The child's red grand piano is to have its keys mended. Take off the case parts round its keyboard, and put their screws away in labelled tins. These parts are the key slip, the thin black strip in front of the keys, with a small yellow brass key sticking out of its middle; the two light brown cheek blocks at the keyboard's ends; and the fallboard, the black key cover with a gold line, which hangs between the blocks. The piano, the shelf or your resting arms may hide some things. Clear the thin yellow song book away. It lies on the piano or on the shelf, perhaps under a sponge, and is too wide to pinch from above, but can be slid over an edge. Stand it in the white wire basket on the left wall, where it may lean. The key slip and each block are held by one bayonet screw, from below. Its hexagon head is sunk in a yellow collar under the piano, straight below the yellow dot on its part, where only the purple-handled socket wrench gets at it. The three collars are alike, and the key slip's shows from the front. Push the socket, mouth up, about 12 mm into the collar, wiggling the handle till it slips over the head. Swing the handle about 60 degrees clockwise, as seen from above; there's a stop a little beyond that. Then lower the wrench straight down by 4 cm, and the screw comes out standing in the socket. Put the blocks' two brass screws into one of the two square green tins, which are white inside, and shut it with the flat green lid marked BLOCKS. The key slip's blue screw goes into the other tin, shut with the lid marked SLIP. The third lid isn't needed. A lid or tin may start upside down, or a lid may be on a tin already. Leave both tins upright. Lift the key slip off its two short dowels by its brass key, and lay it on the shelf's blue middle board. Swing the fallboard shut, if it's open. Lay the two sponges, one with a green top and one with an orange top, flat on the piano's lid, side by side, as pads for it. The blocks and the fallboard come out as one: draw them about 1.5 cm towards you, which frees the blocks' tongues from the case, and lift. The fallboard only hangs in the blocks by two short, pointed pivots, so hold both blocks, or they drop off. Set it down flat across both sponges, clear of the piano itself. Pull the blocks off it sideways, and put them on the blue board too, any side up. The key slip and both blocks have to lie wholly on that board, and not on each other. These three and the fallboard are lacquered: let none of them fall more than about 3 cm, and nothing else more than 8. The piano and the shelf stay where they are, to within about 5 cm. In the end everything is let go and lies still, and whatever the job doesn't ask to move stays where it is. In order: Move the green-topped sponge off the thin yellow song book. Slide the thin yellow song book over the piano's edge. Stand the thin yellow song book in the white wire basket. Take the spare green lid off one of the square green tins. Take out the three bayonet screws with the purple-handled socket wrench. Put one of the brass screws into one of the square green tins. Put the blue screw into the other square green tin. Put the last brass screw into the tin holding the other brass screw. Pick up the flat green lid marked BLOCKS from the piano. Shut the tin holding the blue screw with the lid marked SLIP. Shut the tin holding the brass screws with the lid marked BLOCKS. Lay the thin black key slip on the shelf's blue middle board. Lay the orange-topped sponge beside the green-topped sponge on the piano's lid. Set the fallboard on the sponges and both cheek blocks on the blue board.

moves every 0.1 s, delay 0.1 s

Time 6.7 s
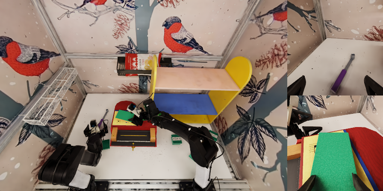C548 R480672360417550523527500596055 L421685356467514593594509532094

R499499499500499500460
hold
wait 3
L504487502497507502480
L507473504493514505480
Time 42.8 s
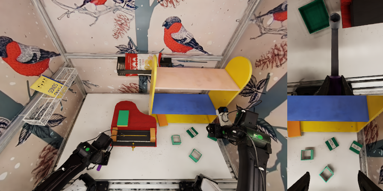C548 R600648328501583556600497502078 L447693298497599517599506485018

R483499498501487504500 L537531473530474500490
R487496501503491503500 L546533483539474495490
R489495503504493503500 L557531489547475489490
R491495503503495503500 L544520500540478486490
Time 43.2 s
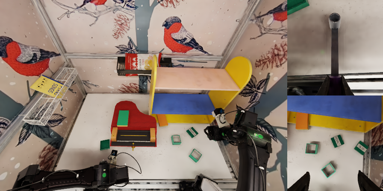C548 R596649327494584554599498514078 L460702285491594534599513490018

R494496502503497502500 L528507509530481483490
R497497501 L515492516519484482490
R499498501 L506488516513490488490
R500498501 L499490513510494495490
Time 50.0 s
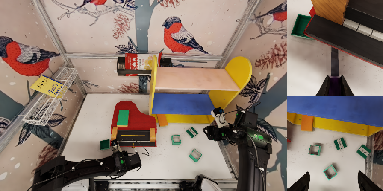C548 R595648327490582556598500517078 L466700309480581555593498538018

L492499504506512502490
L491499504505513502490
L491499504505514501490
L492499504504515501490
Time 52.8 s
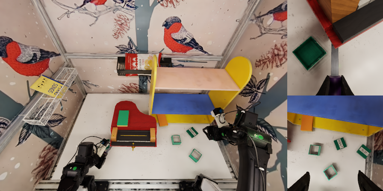C548 R595648327490582556598500517078 L444700310529582550585502448018

L502487516508506498490
L502488516508506498490
L502496508503503498490
L501503500499501497490
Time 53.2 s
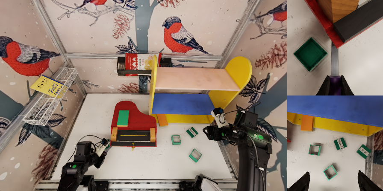C548 R595648327490582556598500517078 L443700311531582549583503444018

L502503499
L502503500
L502503500
L502503500
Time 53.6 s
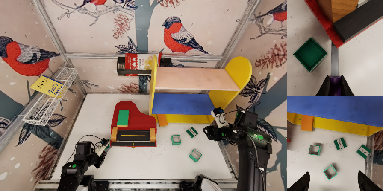C548 R595648327490582556598500517078 L443700311531582549582502443018

L502503500
L502503500
L502503500
L502503500
L506507502501502496490
L509510504503504494490
L509515506504504494490
L509516508505504494490
R485508493501492502500 L509517511506504494490
R471516486502484504500 L510519512506504494490
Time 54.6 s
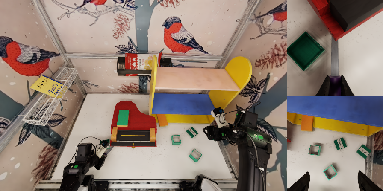C548 R594648327490582556598500518078 L443706309531583546582500443018

R452523479506473507460 L521508508506514493490
R439521478510464509460 L532495504507524492490
R433519480514459510468 L544483499509527493490
R432517483516457510489 L551477495510527493490
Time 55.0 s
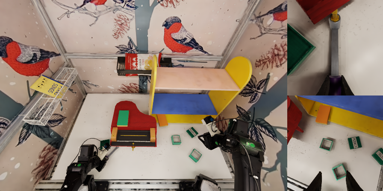C548 R584657321476581553593505535039 L444712307534585540579498439018

R432518481516456511494 L555473489509519492490
R431518478516456513500 L551473486505508492490
R431518476515457514500 L552475484502501491490
R432517475513458515500 L551476486500495491490
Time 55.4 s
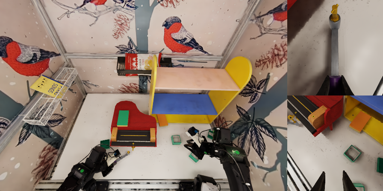C548 R561668312443571540564508577028 L462708298547582531554501416018

R432517475511460516500 L552474488500491490490
R433518476509462516500 L556471491501489488490
R434518476509463516500 L559469491501488486490
R435516478509464516500 L561468488500489484490
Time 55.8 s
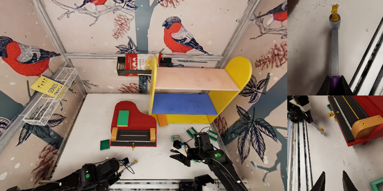C548 R542676303424562517527507596028 L472706289545585526548501412018

R439512487509475514500 L553471490501489488490
R442508496508485512500 L544475492502489492490
R460498504507495510500 L532480498502490492490
R477490512506501508500 L522485501501492491490
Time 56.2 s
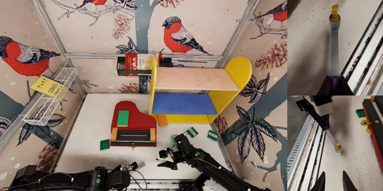C548 R522687294417555489490506599028 L485701282543585530551504414018

R490488513505504506500 L515489503500494491490
R495492508502503504500 L514491502499496492490
R497495505501502502500 L514491501499497492490
R498497503 L514491500499498492490
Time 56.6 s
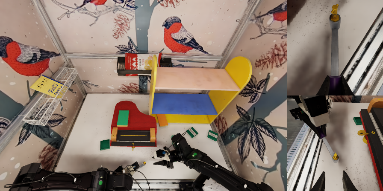C548 R518685296415551492491501600028 L486700283542584533555505417018

R499498502 L514491500499499492490
L513492500499500493490
L510494500499500495490
L507497499499501497490
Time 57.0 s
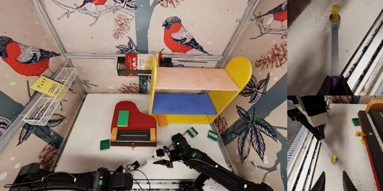C548 R517685297414550493492501600028 L488699283545583533557502418018

L504499499
L501501499
L499502499
L499502499
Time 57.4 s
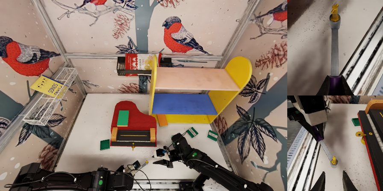C548 R517685297414550493492501600028 L490697283548581533557500418018

hold
hold
hold
hold
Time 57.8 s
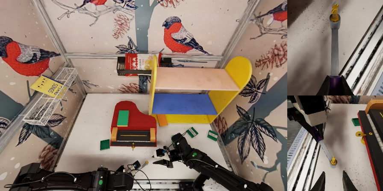C548 R517685297414550493492501600028 L490698283548582532556499417018

R492505499
R484510497
R479514497
R479515499
R479511504501503501500
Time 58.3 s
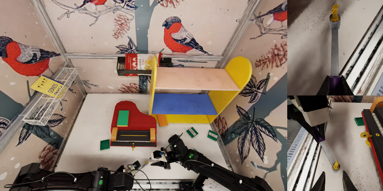C548 R513688295415551491491501600028 L490698283548582532556499417018

R478508505502503502500
R484504504501503502500
R491501504501502502500
R496499504501502502500
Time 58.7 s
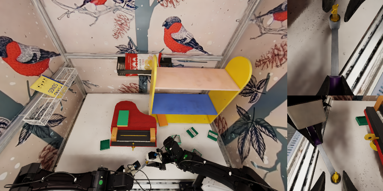C548 R508691295415552492491501600028 L490698283548582532556500417018

R497500502
R498501501
R499502501
R499503500
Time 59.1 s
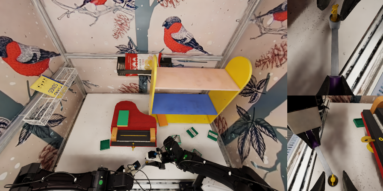C548 R507690296414550494493500600028 L490698283548582532556500417018

R500502499
hold
hold
hold
